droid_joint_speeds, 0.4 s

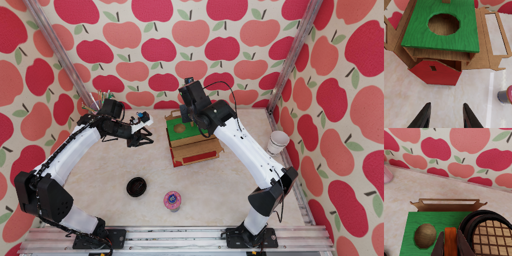R joints 40 96 114 -57 21 15, 381 -73 365, 79 18 -59, 24 -97 3, 14. L joints -13 90 85 -54 43 47, 332 105 246, 21 -74 -64, -96 -27 0, 37. Camera -139 -82 861, 65 1 -76, -1 -100 -2

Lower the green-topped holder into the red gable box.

[-0.01, -0.12, -0.42, 0.33, -0.01, -0.01, 1.00, 0.00, 0.00, 0.00, 0.00, 0.00, 0.00, 0.61]
